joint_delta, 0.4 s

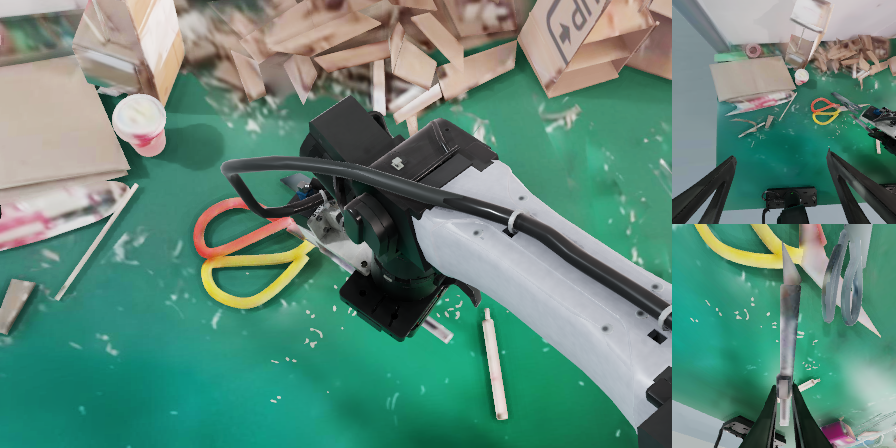R joints 33 101 74 -64 0 -15, 257 -59 79, -2 -2 -100, 75 -66 0, 13. L joints 12 76 99 -85 7 10, 270 267 314, 49 -2 -87, -1 -100 1, 92. Camera 53 14 803, 36 -3 -93, -7 -100 0

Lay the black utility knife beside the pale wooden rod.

R487414300617494947487
